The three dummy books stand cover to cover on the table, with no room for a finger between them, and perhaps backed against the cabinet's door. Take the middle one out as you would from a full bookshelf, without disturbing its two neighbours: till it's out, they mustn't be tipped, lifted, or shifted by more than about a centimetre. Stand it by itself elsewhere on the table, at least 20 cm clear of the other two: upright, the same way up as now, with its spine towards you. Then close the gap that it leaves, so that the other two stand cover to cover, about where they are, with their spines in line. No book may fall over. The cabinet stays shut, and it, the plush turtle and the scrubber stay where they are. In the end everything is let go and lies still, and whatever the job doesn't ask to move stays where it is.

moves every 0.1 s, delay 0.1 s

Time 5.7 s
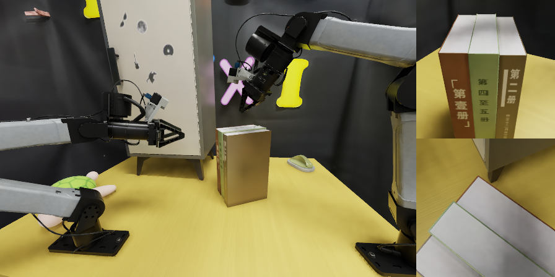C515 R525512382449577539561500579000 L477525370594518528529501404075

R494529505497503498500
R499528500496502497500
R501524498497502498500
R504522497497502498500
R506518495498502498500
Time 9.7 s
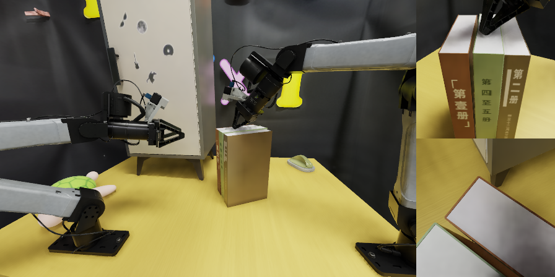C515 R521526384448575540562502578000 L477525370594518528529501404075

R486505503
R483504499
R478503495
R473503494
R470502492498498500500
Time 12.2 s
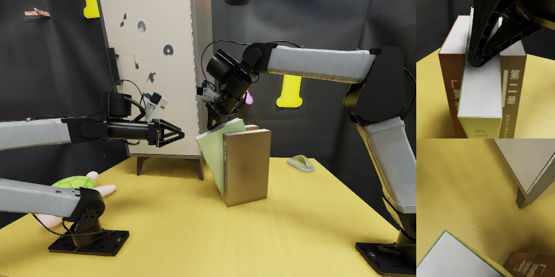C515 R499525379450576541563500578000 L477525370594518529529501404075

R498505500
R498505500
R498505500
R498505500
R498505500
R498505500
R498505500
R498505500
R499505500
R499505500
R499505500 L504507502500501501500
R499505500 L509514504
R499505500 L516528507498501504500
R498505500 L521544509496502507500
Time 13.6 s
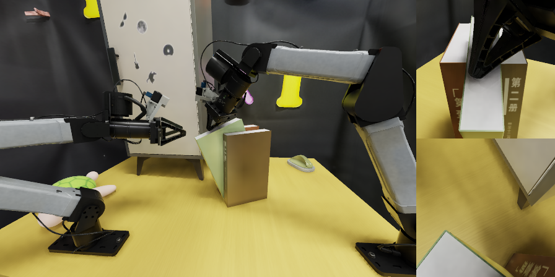C515 R498525379450576541563500578000 L479523371595515528528502404075

R499505500 L516548508495501508500
R499505500 L519550508495500509500
R499505500 L521545507496500507500
R499505500 L519539507497500506500
R499505500 L516538506496499507500
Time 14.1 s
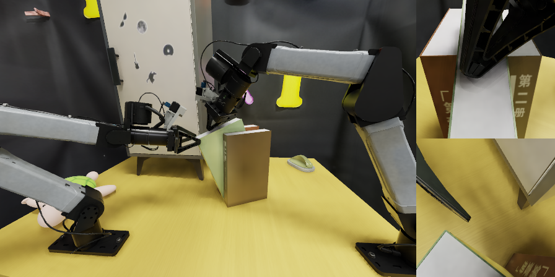C515 R498525379450576541563500578000 L490533375595519525525501403075

R499505500 L514532505497499506500
R499505500 L513527504497499505500
R499505500 L511522504497499505500
R499505500 L509517503498499504500
R499505500 L508511504
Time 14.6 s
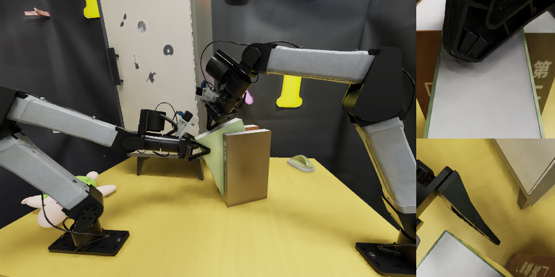C515 R498525379450576541563500578000 L497541377594525524525500403075

R499505500 L506505503
R499505500 L506504503
R499505500 L507503503
R499505500 L509503504
R499505500 L507503503
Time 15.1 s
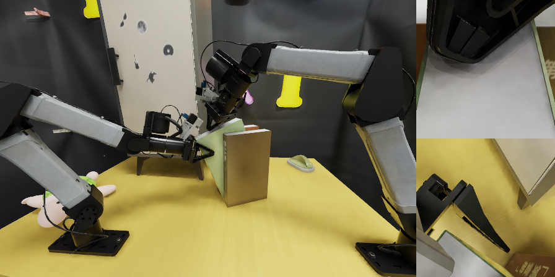C515 R498525379450576541563500578000 L500543378594525524525500403075

R499505500 L504503502
R499505500 L501503501
R499505500 L500502501
R499505500 L500502501
R499505500 L500502501
R499505500 L500502501
R499505500
R499505500
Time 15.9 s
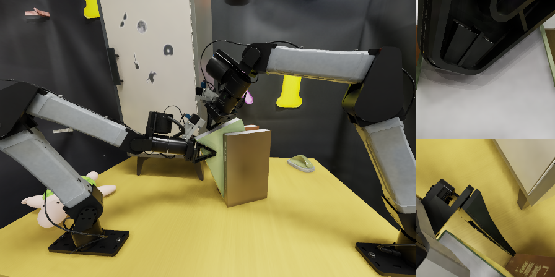C515 R498525379450576541563500578000 L501543378593526524525501403075

R499505500
R499505500
R499505500
R499505500
R499505500
R499505500 L500501500499499500460
R499505500 L500501500499500500460
R499505500 L500501500500500500460
R498504500 L500501500500500500462
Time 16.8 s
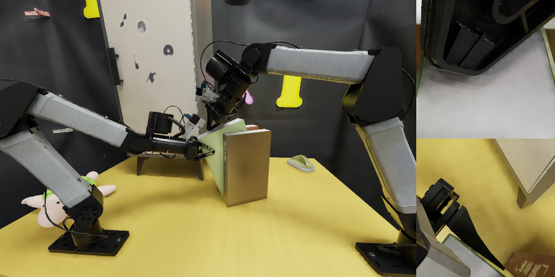C515 R498526379450576541563500578000 L501544378593526524525500403039

R498504500 L500501500500500500462
R498504500 L500501500500500500462
R498504500
R498504500
R498504500
R498504500
R498504500
R498504500
R498504500
R498504500
R498504500
R498504500
R498504500
R498504500
R498504500
R500497499 L500501498501501500490
R501491499 L501500495501502500490
R506482495 L497499495
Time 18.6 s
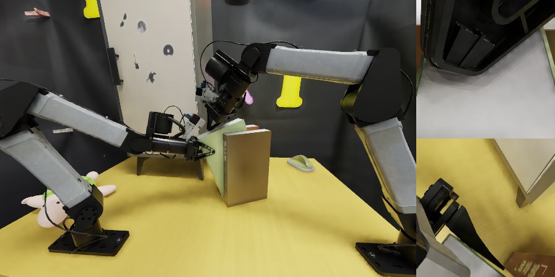C515 R499526380451577541563499577000 L501543378594526524525500403038

R510474491 L492497495501502502490
R516465487 L484494494501501503490
R517457485502500505500 L478491492501501504490
R523452486503500506500 L474491492501501503490
R527446487504501508500 L472491492501501502490
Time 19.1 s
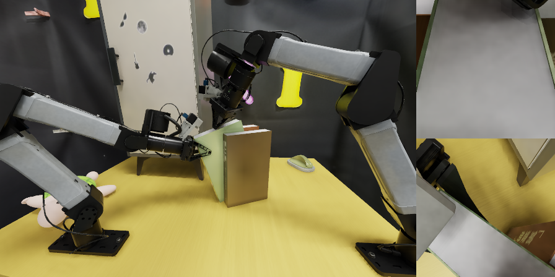C515 R505523374457583536562499578000 L497543376592530524526500403038

R519449492506500510500 L480492494
R525446496507500513500 L480492492502502501490
R536446497507500513500 L477494491501503502490
R535447497507500513500 L481492492502502500490
R539448501508500514500 L481491492502503500490
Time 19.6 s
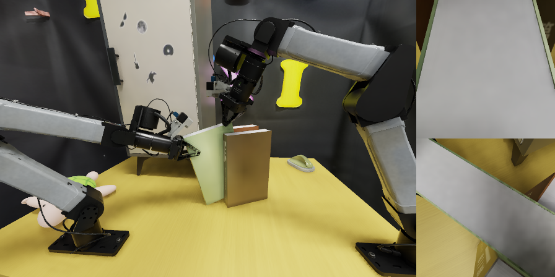C515 R513519371461585534563498578000 L488542375590536525527499404038

R541456503508499512500 L477494491501503501490
R534462502507498510500 L481493492502503501490
R536461502507498510500 L481491491503503500490
R538461501507497510500 L480492491502503501490
R534463501507498510500 L483490492502503500490
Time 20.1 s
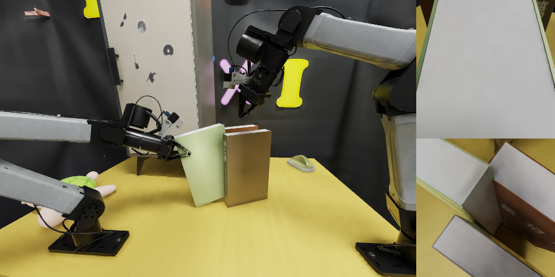C515 R526515373459584535564499577000 L480543373588540525528498404038

R530462499508497511500 L482490492502503500490
R526465496508497510500 L479490491502503501490
R520467497507497509500 L483489492502503500490
R513467497508497510500 L485488493502503501490
R509468497508497509500 L486486493502503501490
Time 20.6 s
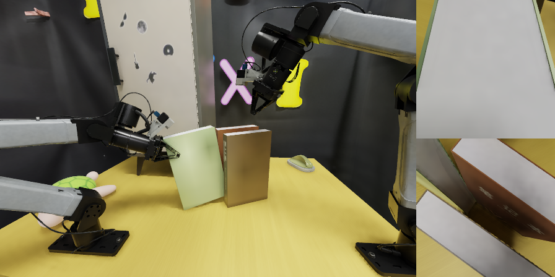C515 R535513374458584535564500577000 L472543371587543524528498404038

R508468496508498509500 L487486493503503501490
R508468497508499509500 L489486493503504500490
R508468497508499509500 L491485493503504500490
R508468497508499510500 L492484493503504500490
R508470497507499509500 L494483493504504499490
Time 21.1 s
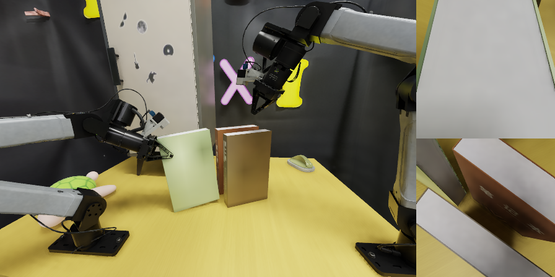C515 R535512374457583535563500577000 L467543370584549524529497404038

R507477497505499506500 L494482493504504499490
R502489498503499503500 L493482493504504499490
R498496501 L495482494504504498490
R498499501 L498481495505504496490
L501481494505504496490
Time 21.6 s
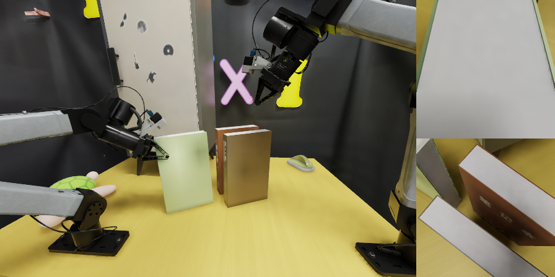C515 R537506373451578539563500578000 L464543370581553523530497405038

L502481494504504496490
L502481494504504496490
L501481494504504495490
L502485494504504496490
L501491495502503497490
